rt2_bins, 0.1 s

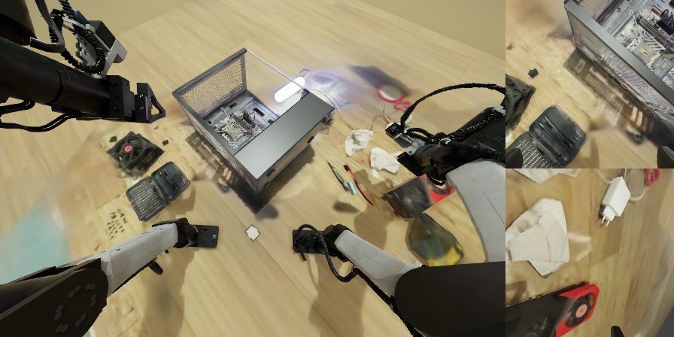R 273 -485 164, 45 -54 -71, 46 -55 70, 39. L 273 267 316, 47 -2 -88, -3 -100 1, 94. Camera 57 2 561, 35 3 -94, 5 -100 -2

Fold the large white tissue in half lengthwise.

0 128 128 127 128 128 128 146 128 128 128 128 128 128 0
